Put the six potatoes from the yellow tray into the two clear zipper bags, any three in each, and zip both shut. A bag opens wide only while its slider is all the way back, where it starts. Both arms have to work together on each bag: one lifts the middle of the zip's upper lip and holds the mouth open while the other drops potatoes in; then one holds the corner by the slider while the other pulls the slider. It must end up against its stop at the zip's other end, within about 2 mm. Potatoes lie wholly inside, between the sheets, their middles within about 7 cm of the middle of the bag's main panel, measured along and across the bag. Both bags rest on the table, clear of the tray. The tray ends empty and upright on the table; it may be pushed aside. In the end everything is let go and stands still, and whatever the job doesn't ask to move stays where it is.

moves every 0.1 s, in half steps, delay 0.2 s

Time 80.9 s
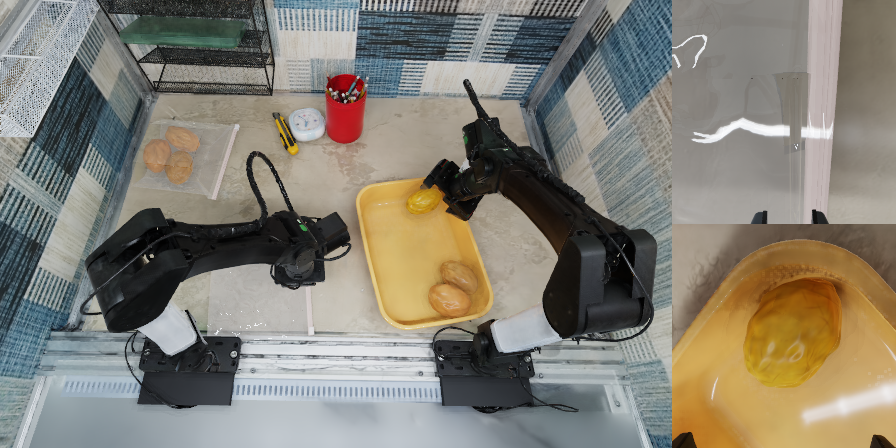C563 R561684361477593530574537444079 L483705318500600508599499511017

L506520500
L503526497
L500530496
L496530494
L498528495
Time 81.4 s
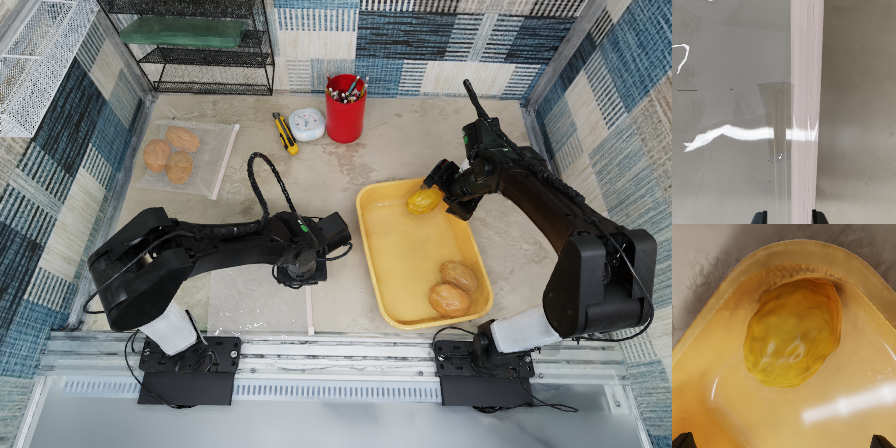C563 R561684361477593530574537444079 L484706319502600509599497511017

L498528495
L496524494
L496518494
L496514494
L496512494
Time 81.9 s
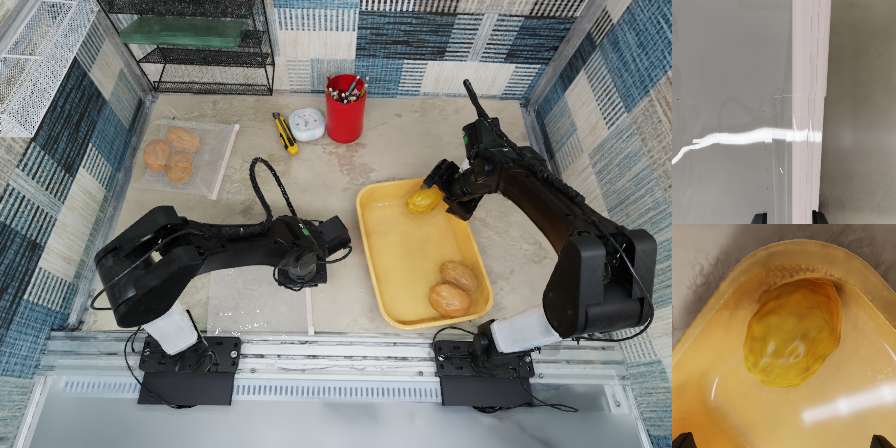C563 R561684361477593530574537444079 L484709319502600509599497511017

L494512493
L494512493
L494512493
L494512493
L494512493
L493510495
L493510495
L493510495
L493510495
L493510495
L493510495
L493510495
L493500495
L493490495
L493490495
L494490498
L494492498498498504483
L494492498498498504483
L493496495498500504491
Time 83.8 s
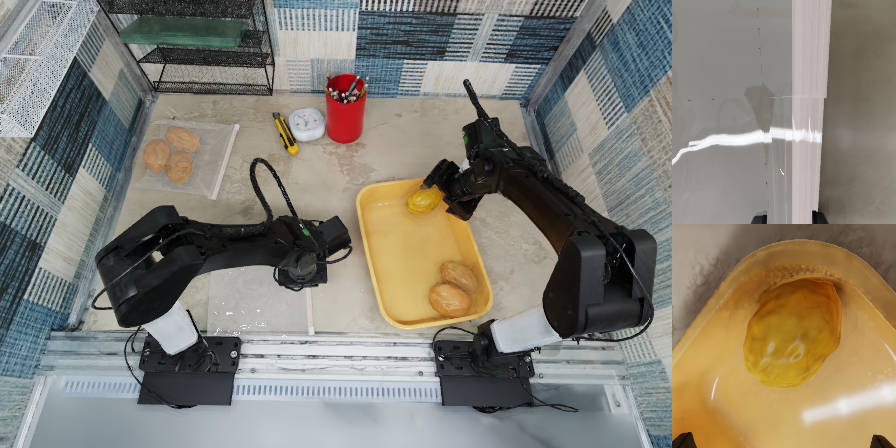C563 R561684361477593530574537444079 L484709319502600509599497511013

L495494496499500502491
L495494496499500502491
L494496498
L494496498
L494496498
L494496498
L498496499
L500496500
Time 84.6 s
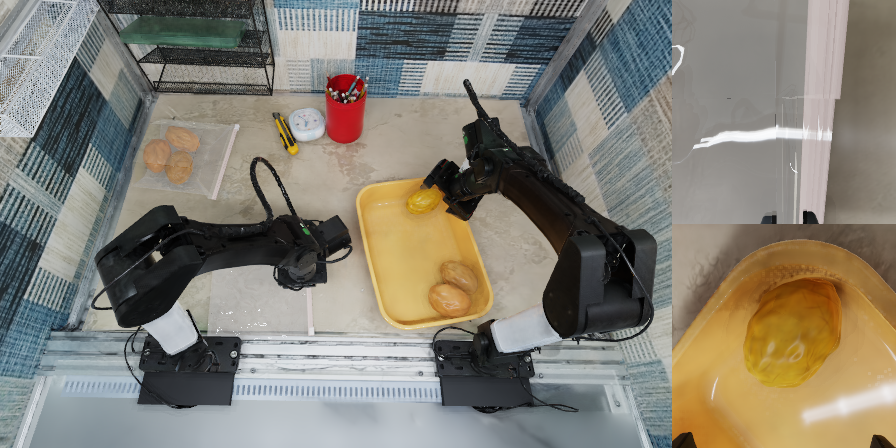C563 R561684361477593530574537444079 L484709319501600508599498511009

L502496501
L502496501
L504496502
L506496502
L506496502
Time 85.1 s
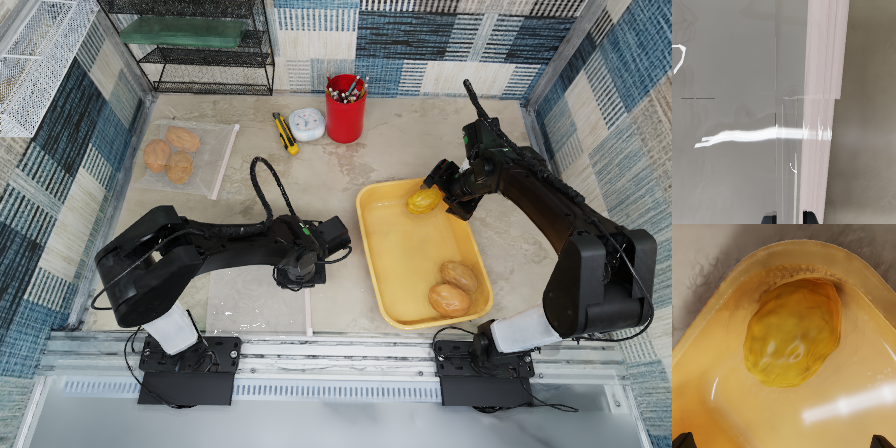C563 R561684361477593530574537444079 L483709318500600508599500511009

L507496503
L507496505
R497524503509506499500 L506488533
R494550508518514499500 L507478561
R491568518520516498500 L509468584
R485562537522514498500 L506466591
R478548558524508499500 L502434564500506489492
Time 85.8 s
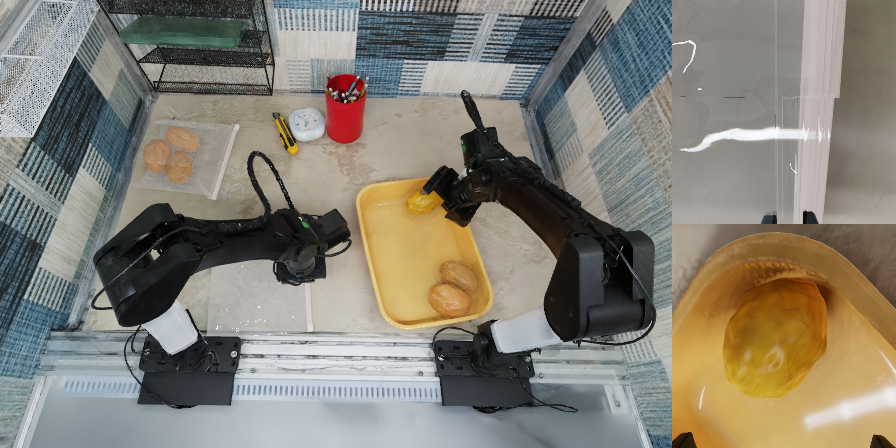C563 R562692358480593532571536440079 L484705325502600509599497513009

R479550561517504501500 L497398538498510480491
R482552549511502500500 L498362525497514464492
R484548539509500499500 L502336527501516451491
R487530525507500499500 L504334538500524437492
R491520516 L505346545497530429492
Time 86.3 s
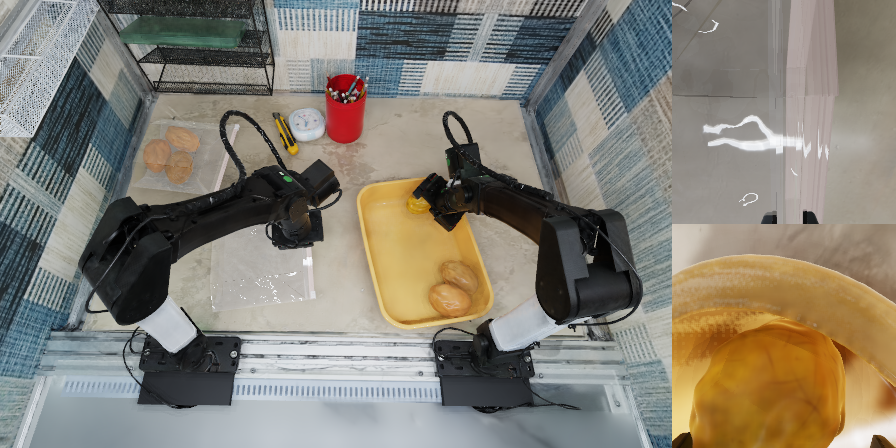C563 R559701366480590540569542441079 L484685336518598511597481513009

R497514507 L509364558495538422492
R496514505 L515374563496546416492
R497514503 L521412576496552414492
R496514500 L524448590494556415492
R496514498499500497495 L526478558495546438492
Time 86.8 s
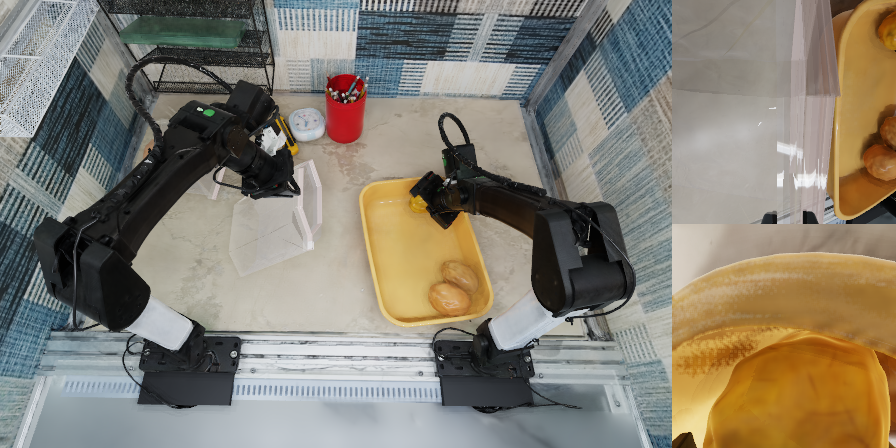C563 R558701368480589542569543441079 L482658352560580506580440503009

R498508499500500500495 L525482523500534457492
R498504499500500500492 L523476492505522472492
R499500502500500500492 L520470493509514478492
R500500500500500500492 L516476502509510484492
R500500500500500500492 L513480505510506487492
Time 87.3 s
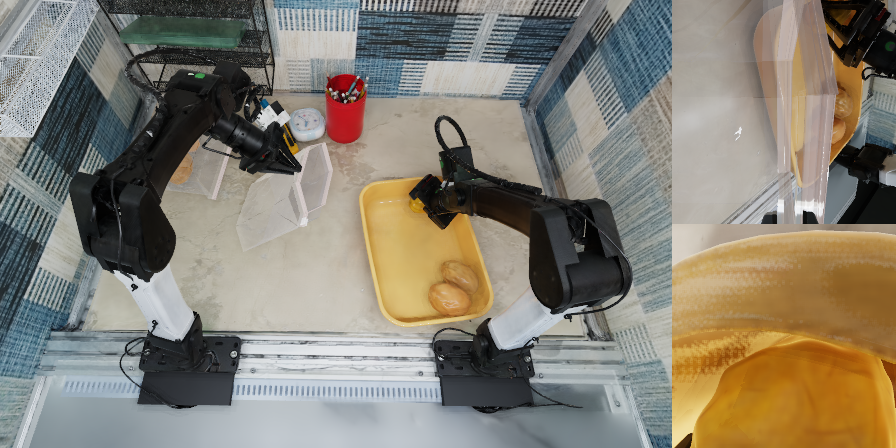C563 R558703368481589542569542441069 L484658358576564491564424496009

R500498500500500500492 L510484506508504490492
R500498500500500500492 L508492508505502493492
R500498500500500500492 L503496508
R500498500500500500492 L501498507
R500500500500500500492 L501502507
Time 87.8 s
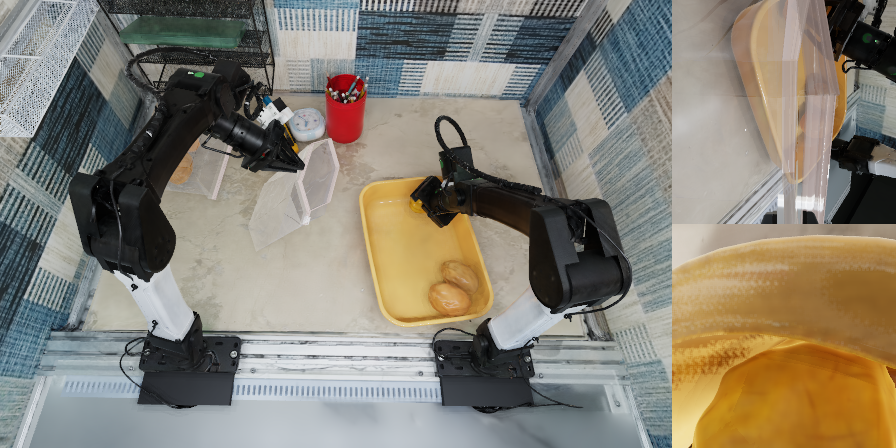C563 R558703368481589542569542441061 L486655358579560490560420492009

R500500500500500500495 L500502504
R500500500500500500506 L498502504
L499504502
hold
hold
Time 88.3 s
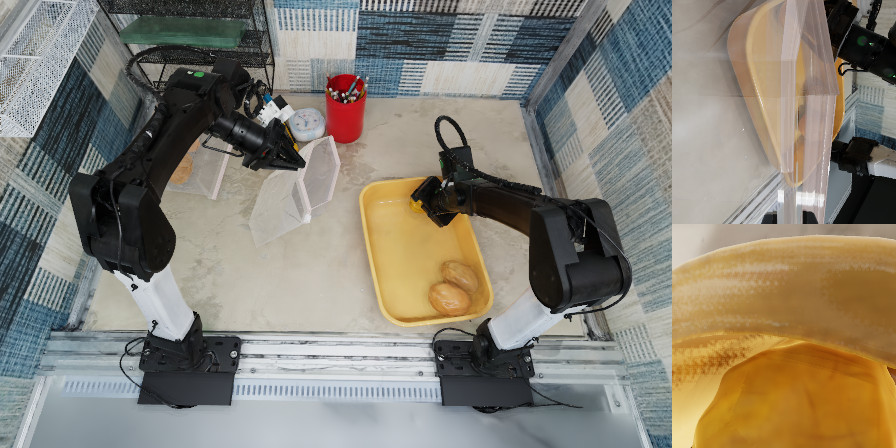C563 R558703368481589542569542441060 L486655359580560491559420491009

L498504499
L498504499
hold
L498504499
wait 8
R506466485
R514434471
R511390463500496500500
R507354468503494503500
R472350469505474509500
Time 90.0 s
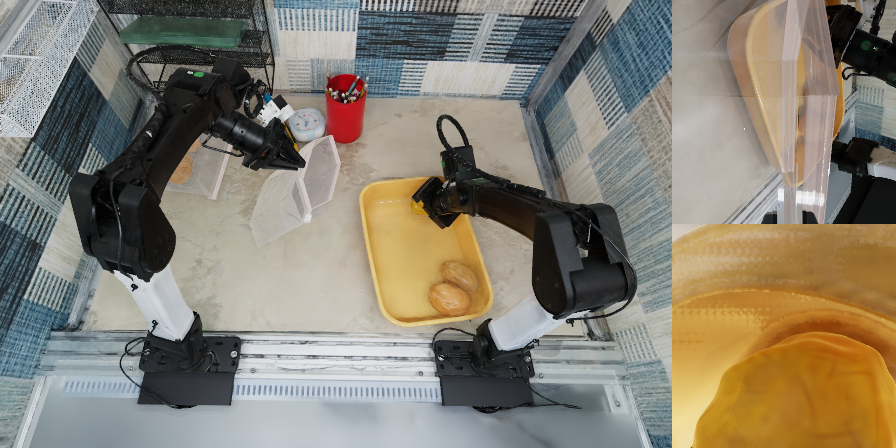C563 R559698365481590541569541441060 L486655359580560491559420491009

R440364456505456515500
R416386437501442520500
R397394429499432523500
R390388431503428525500
R389380435506428526500
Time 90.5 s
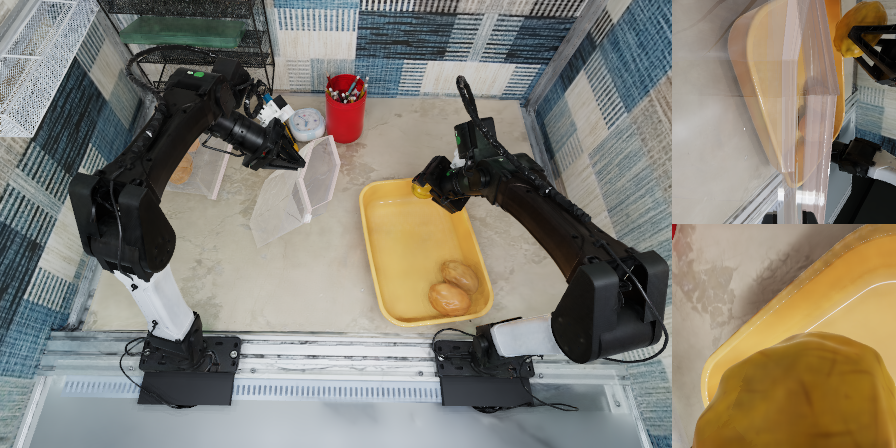C563 R551674361469586541576548456060 L486655359580560491559420491009

R381384438508432527500
R374392439506436526500
R365418451504448521500
R358442461499458517500
R355464475499470513500
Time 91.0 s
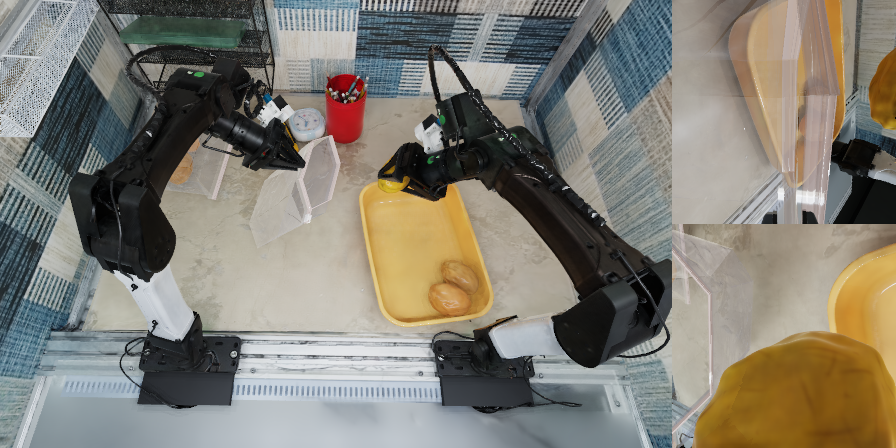C563 R524651351442577526579561494060 L486655359579560491559420491009

R355474485497482512500
R388494499500492511500
R420510510504500510500
R451524519505504509500
R462534523506504507500
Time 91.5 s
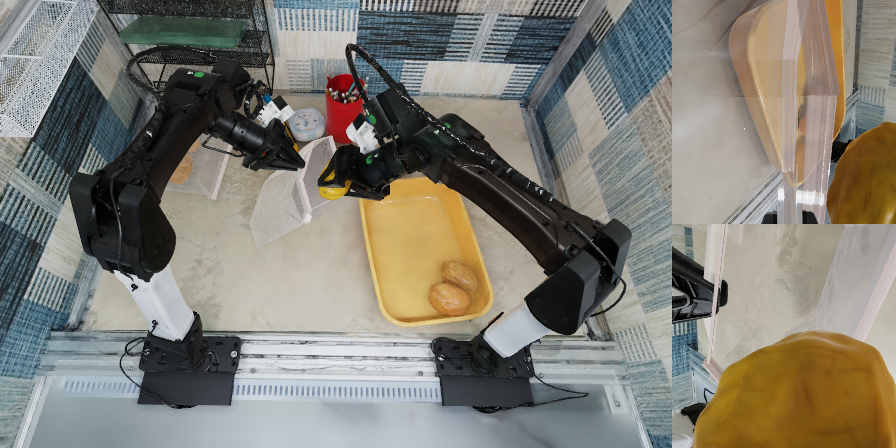C563 R499651345436576513577564505060 L486655359579560491559420491009

R472528516504502506500
R479512513504500506500
R487494510506500507516
R490486509506500507516
R491490507504500506510
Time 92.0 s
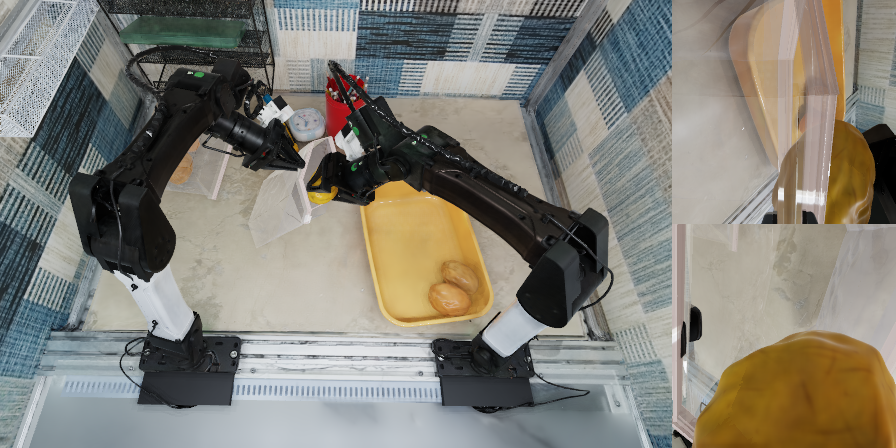C563 R494657347436575515576564504065 L486655359579560491559420491009

R494492504504498506500
R495492502
R496496498
R499496497
R500498496
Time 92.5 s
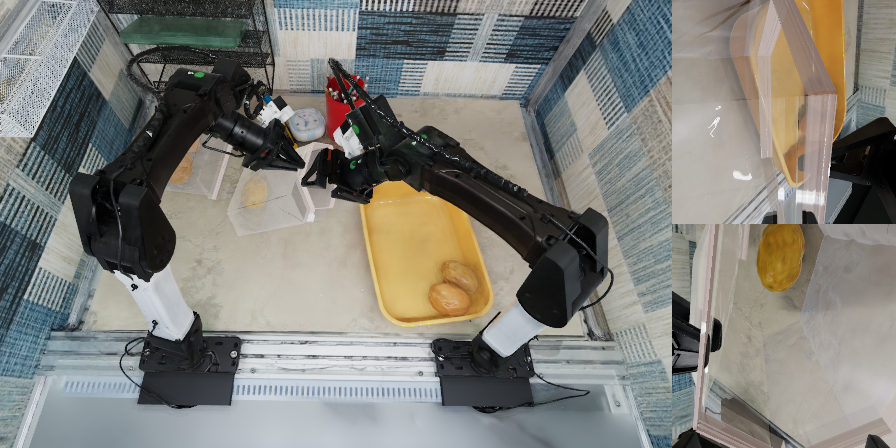C563 R493656349434573517575566505075 L486655359579560491560420491009

R500498496
R502498496
R501496498
R501496498
R502496501
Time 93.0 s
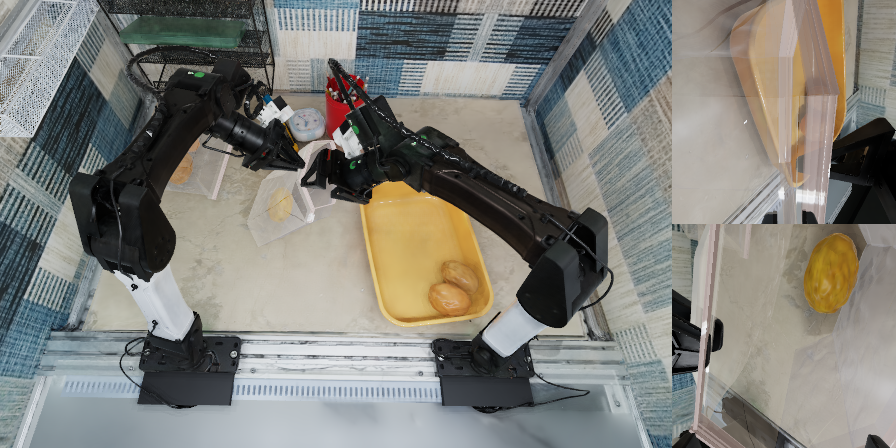C563 R493656348434573516575566505075 L486655359579560491560420492009

hold
hold
R502496501
hold
hold
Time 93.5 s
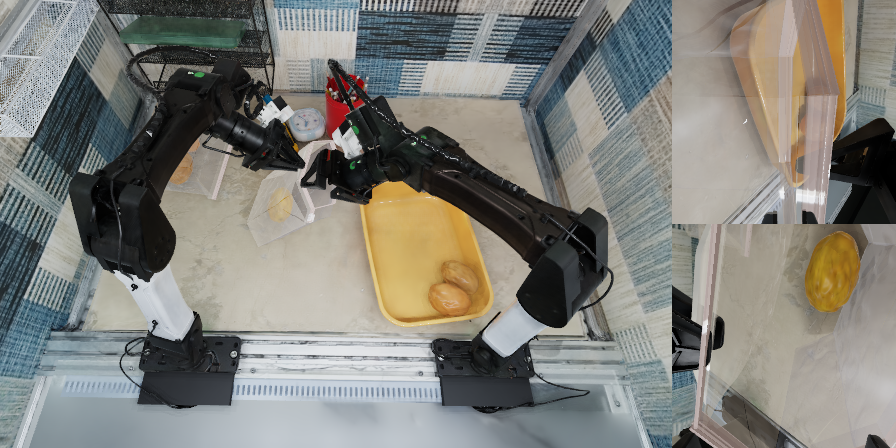C563 R493656348434573516575566506075 L486655359579560491560420492009

hold
R541464491500502496516
R579432481499500491516
R622436462498500478509
R650454451500498470500
R660504432494494452500
R663544429487494436500
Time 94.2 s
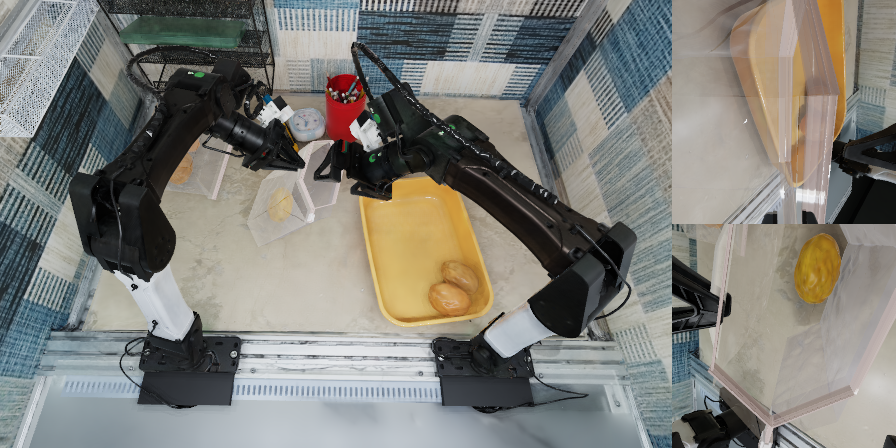C563 R507646345437576518578563507091 L486655359579560491560420492009

R660584427483494421500
R660604427483494411500
R656618426481494404500
R654614431485494401500
R650610436488492398500
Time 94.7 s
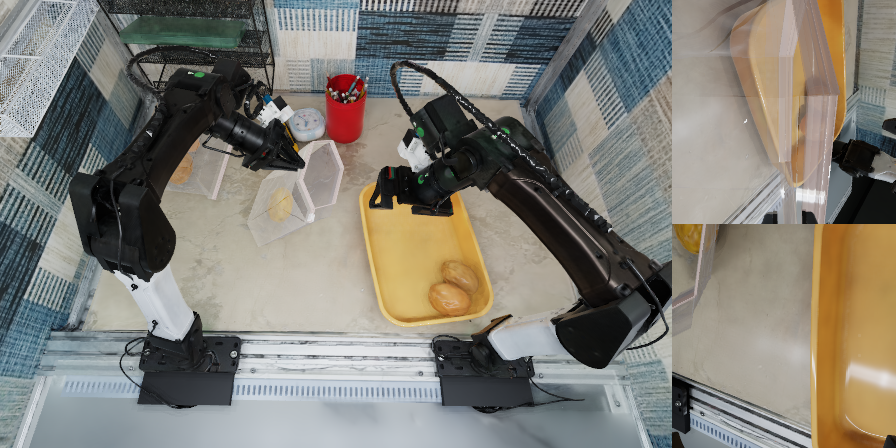C563 R534657333471595512596528507091 L486655359579560491560420492009

R646604439492492399500
R622598455496494414500
R602592468500498431500
R565554490503500456500
R537524504507502473500
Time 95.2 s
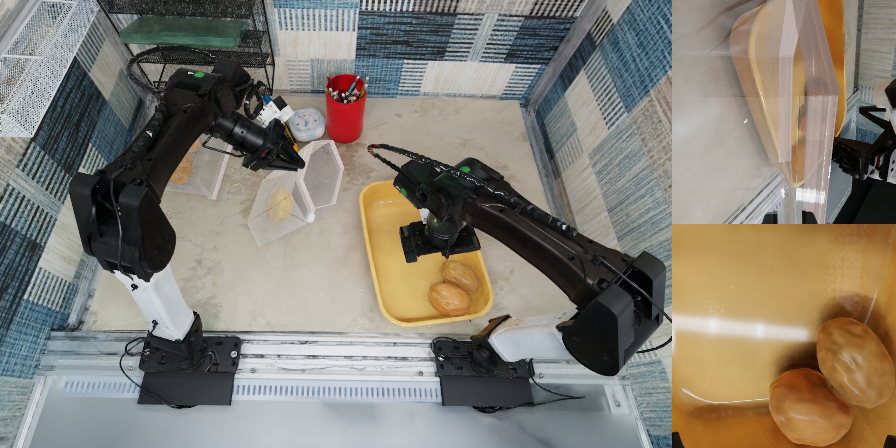C563 R557681321523597503596477514091 L486655359579560491560420492009

R520502510507502483500
R517502505503502486500
R516502498499502487500
R517502496499502487500
R516502493496502488500
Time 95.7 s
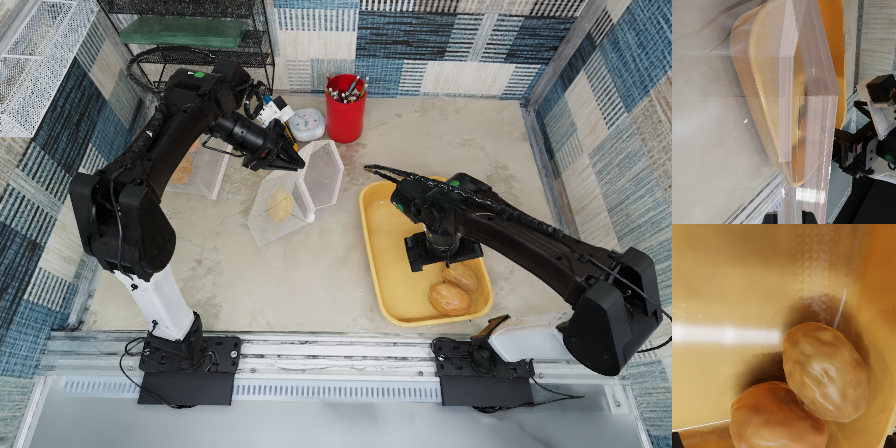C563 R560683322529596507595471512091 L486655359579560491560420492009

R514502493496502490500
R510502491496500494500
R508500492
R504500495
R502498496
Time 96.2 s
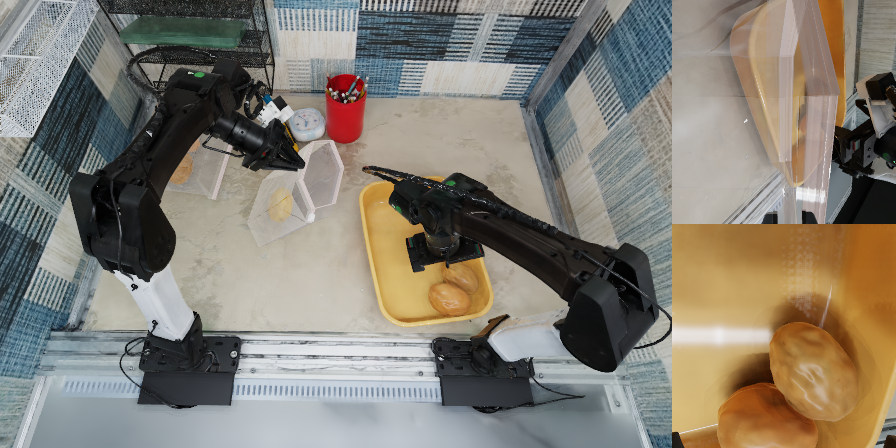C563 R562684322533594507593466512091 L486655359579560491560420492009

hold
hold
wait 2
R517504505489500515495
R535510510478502532495
R549514514470502546492
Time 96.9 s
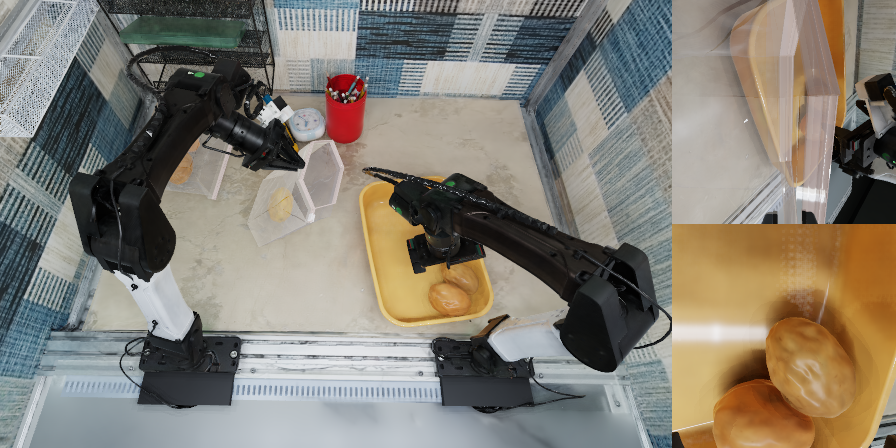C563 R563684321533594505593466513090 L486655359579560491560420492009

R543516516468498556492
R513512512479488545494
R490508509489484532500
R477534503496482520500
R482562501498490514500
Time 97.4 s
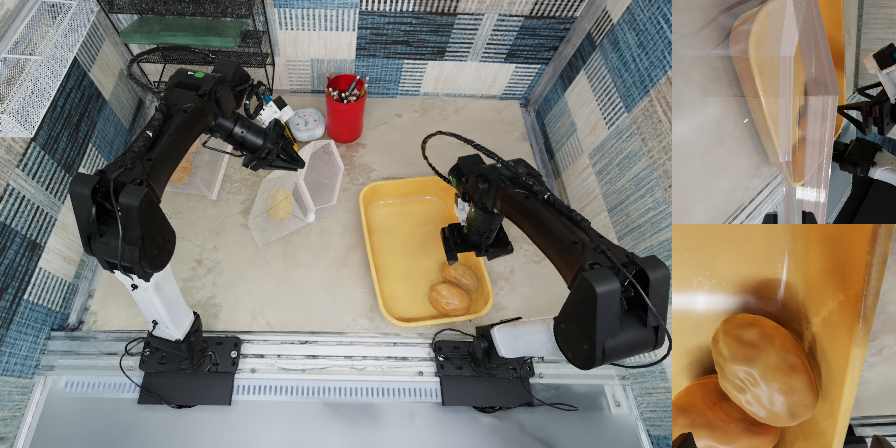C563 R574685322513598488599488510079 L486655359579560491560420492009

R490584498500494511500
R491588505502498510500
R489574515509500510500
R490564520510500508500
R490540524510500506500
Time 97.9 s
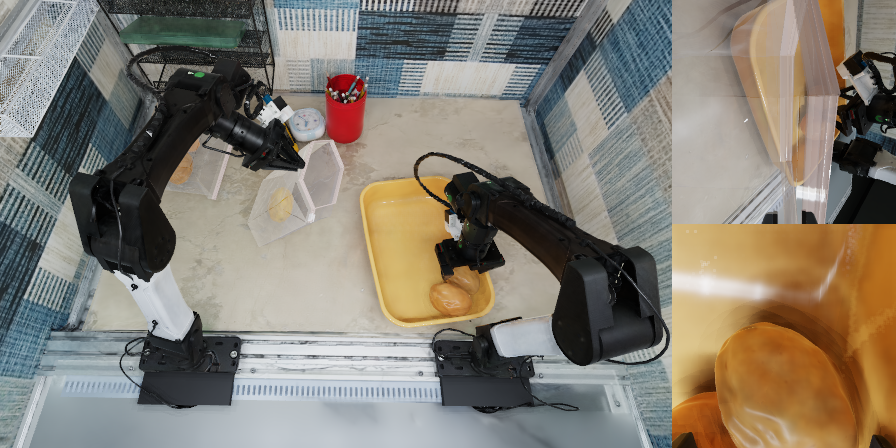C563 R573699318510598483599492515079 L486655359579560491560420492009

R491524522508500506500
R493512521507500505495
R494508515504500506495
R495506511502500505492
R496506509502500505492
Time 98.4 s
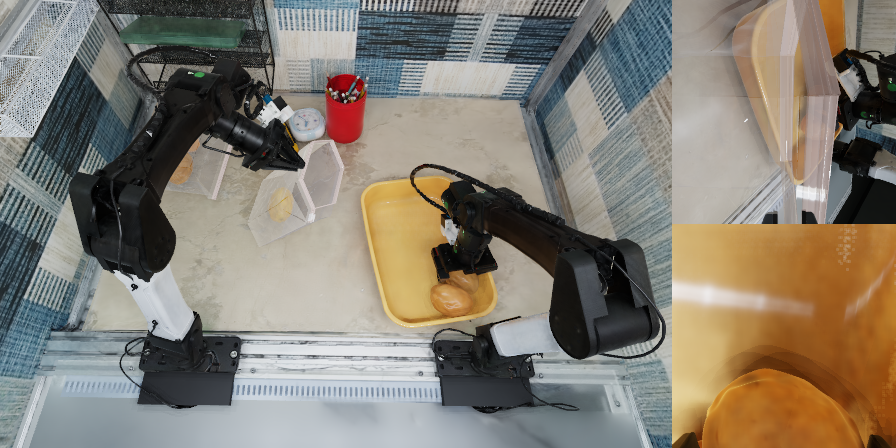C563 R573703320509599487599493514074 L486655359579560491560420492009

R495506507500500504492
R496504505501500503492
R497502501499502502492
R497502503501502503492
R497502503501502503492
